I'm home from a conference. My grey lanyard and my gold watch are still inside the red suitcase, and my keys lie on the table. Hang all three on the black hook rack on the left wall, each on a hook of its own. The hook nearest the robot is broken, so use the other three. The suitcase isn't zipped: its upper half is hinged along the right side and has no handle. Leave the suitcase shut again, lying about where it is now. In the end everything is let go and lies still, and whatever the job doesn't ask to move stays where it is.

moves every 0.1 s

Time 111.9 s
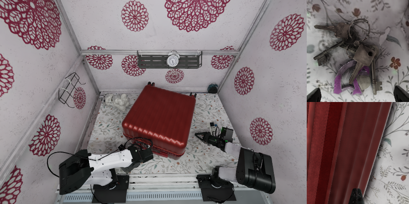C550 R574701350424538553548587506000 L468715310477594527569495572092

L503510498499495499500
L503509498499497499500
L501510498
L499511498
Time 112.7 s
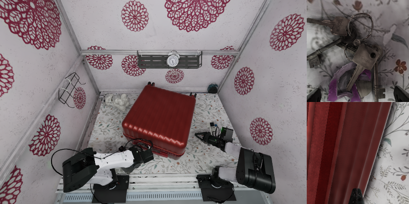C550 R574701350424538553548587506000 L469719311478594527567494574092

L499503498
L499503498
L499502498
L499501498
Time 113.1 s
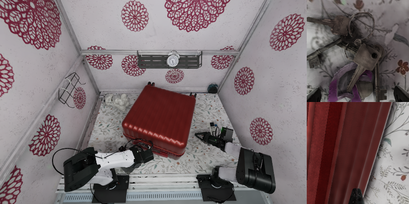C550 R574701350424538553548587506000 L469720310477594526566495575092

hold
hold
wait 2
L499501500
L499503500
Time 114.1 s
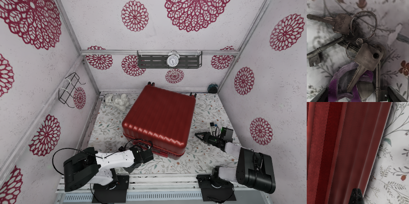C550 R574701350424538553548587506000 L468720310477594525566496575074

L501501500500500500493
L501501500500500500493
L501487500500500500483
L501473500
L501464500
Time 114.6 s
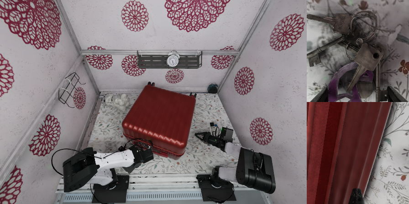C550 R574701350424538553548587506000 L468719309476594524566497575073

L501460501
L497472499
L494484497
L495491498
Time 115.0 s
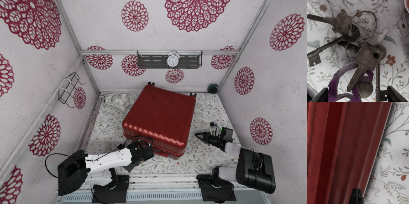C550 R574701350424538553548587506000 L468711310477594525565496576073

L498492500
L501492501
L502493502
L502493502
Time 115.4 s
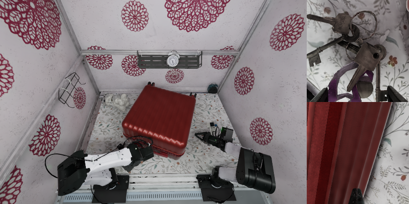C550 R574701350424538553548587506000 L468710309476594524565497576073

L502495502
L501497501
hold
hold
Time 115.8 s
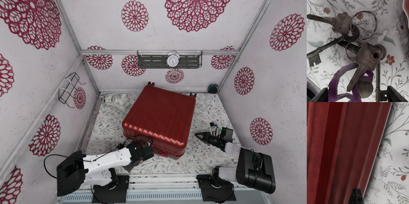C550 R574701350424538553548587506000 L468709309477594525565496576073

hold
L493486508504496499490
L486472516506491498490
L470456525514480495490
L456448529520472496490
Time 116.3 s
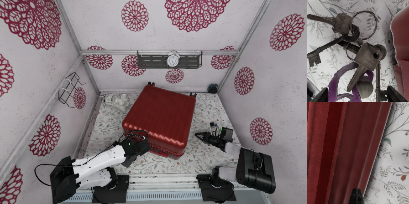C550 R574701350424538553548587506000 L464699315480593530553484583073

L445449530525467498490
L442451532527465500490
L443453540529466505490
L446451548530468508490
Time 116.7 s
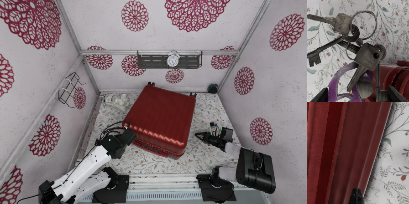C550 R574701350424538553548587506000 L447684325469584544518460590073

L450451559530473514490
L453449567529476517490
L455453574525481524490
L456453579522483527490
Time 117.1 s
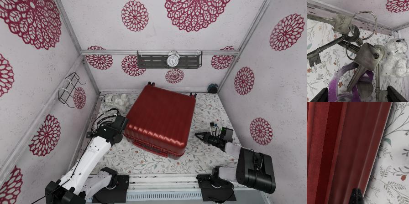C550 R574701350424538553548587506000 L433673339446569548502444583073

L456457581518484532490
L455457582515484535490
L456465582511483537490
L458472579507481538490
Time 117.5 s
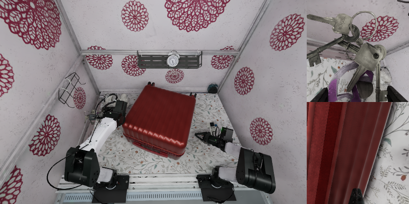C550 R574701350424538553548587506000 L418666367419542540509441580073

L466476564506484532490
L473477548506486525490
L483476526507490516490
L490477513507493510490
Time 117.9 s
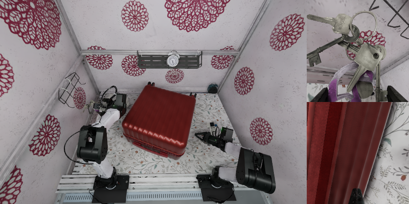C550 R574701350424538553548587506000 L411664381408522532514443581073

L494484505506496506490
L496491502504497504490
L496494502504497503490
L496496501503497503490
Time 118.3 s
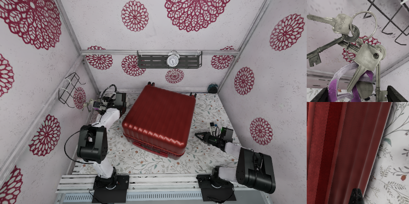C550 R574701350424538553548587506000 L411661382407519531515441580073

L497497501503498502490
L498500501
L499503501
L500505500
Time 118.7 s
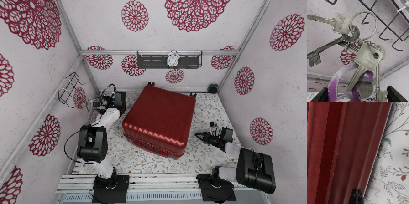C550 R574701350424538553548587506000 L410659382406516530514439578073

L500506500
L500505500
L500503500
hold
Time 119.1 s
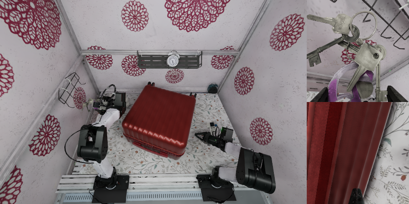C550 R574701350424538553548587506000 L410661382406516530514440578073

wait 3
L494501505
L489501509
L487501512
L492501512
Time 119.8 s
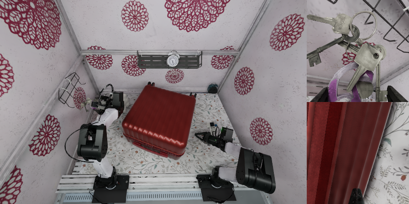C550 R574701350424538553548587506000 L406661383405516527513441579073

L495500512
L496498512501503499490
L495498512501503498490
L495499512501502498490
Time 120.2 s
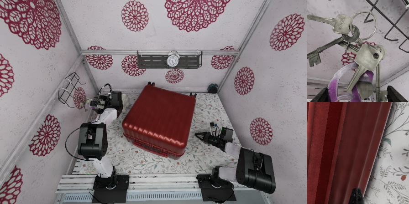C550 R574701350424538553548587506000 L404662384405516527513442580073

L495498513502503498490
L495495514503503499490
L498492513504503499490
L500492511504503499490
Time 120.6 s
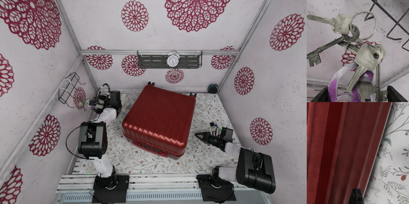C550 R574701350424538553548587506000 L402663386405516527513443581073

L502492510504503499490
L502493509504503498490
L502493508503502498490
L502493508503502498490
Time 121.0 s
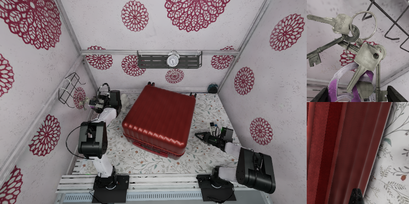C550 R574701350424538553548587506000 L402662387405516528514442580073

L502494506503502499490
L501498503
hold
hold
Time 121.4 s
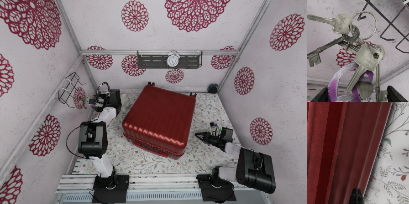C550 R574701350424538553548587506000 L402661388406517530514440579073

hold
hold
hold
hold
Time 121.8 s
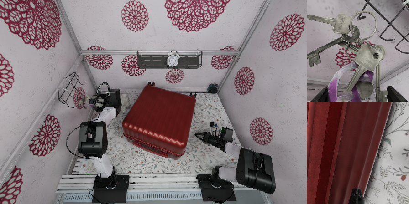C550 R574701350424538553548587506000 L402661389406517530514439578073

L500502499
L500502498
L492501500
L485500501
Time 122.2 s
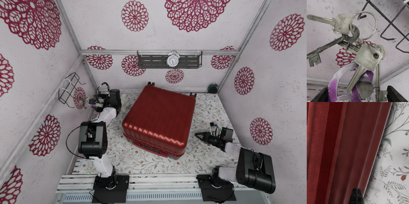C550 R574701350424538553548587506000 L401661388406517530514440579073

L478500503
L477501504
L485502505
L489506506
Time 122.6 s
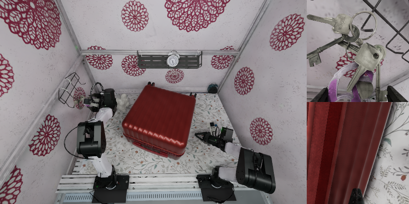C550 R574701350424538553548587506000 L394661388405516528513440579073

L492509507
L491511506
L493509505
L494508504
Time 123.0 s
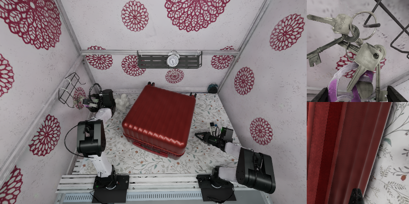C550 R574701350424538553548587506000 L392663389406517529514440579073

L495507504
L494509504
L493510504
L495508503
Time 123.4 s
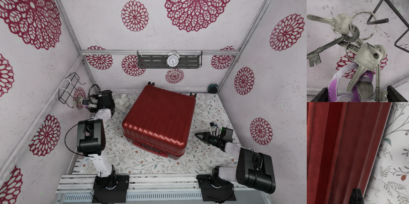C550 R574701350424538553548587506000 L390665390406516529514440579073

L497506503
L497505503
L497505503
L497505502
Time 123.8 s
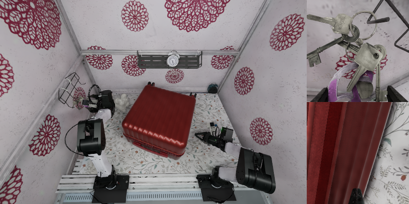C550 R574701350424538553548587506000 L390665390406516529514439578073

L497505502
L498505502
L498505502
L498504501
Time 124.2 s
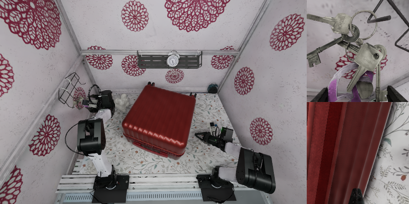C550 R574701350424538553548587506000 L390665390406516529514439578073

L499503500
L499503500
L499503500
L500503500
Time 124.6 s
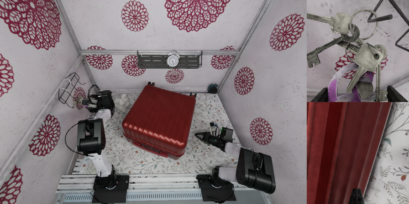C550 R574701350424538553548587506000 L389665390406516530514439578073

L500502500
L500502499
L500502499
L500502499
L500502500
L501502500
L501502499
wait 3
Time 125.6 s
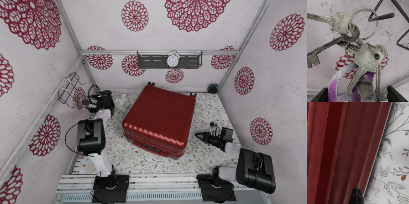C550 R574701350424538553548587506000 L389666390406516530514440579073

hold
hold
L500500500501500499520
L499499500501500499520
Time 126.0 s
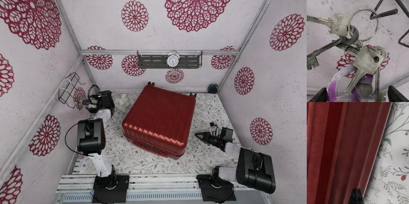C550 R574701350424538553548587506000 L389666390406517530514441579077

L516497496502500500515
L533492492504500501500
L550489489504501500500
L560483486505502500500
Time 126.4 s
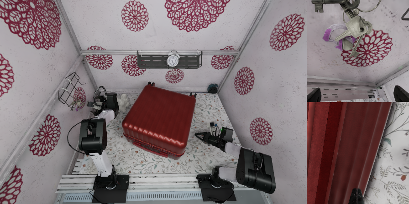C550 R574701350424538553548587506000 L399672390408522533516445582092

L553480491507511492500
L544481496508520484500
L537487502508530477500
L538493509507537473500
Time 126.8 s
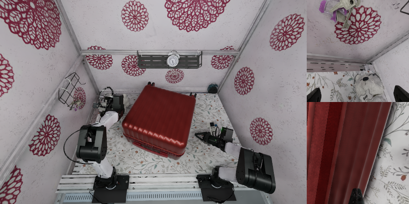C550 R574701350424538553548587506000 L413672389421535551523440576092

L543497514507542472500
L546497516507544471500
L551495515508547472500
L555491514510548472500
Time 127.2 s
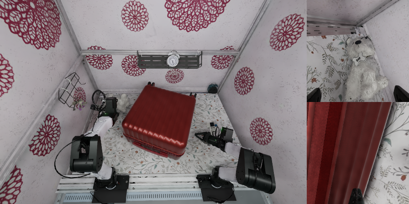C550 R574701350424538553548587506000 L423679390460555574529431567092

L558487512512549473500
L560482512514550473500
L561477509517551473500
L561474507518551473500
